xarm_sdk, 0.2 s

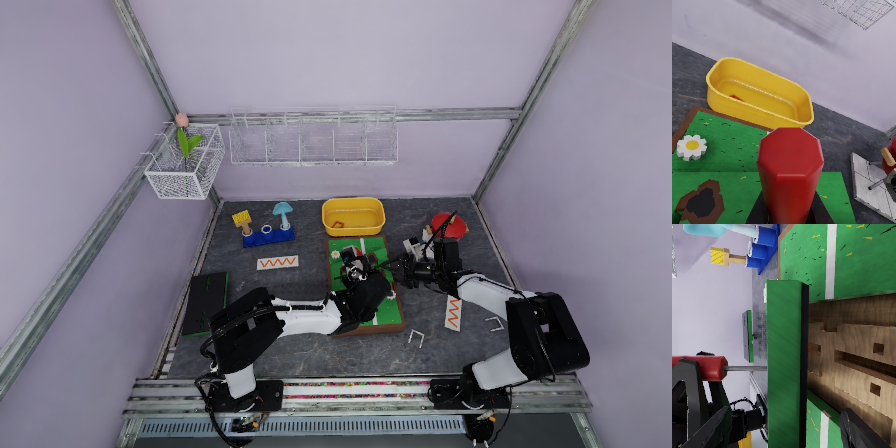R 316 -104 124, 28 88 -37, 1 -39 -92, 63. L 326 -22 172, 97 -6 -22, 4 -90 43, 20. Camera -118 54 877, 64 0 -77, -1 -100 -1
right.set_servo_cartesian([315.8, -104.3, 123.7, -112.2, -6.8, -14.7])
right.set_gripper_position(576)
left.set_servo_cartesian([325.9, -22.2, 172.5, 117.6, -61.0, 61.6])
left.set_gripper_position(179)

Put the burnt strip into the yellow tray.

right.set_servo_cartesian([316.6, -105.1, 121.8, -112.4, -7.6, -15.2])
right.set_gripper_position(580)
left.set_gripper_position(0)
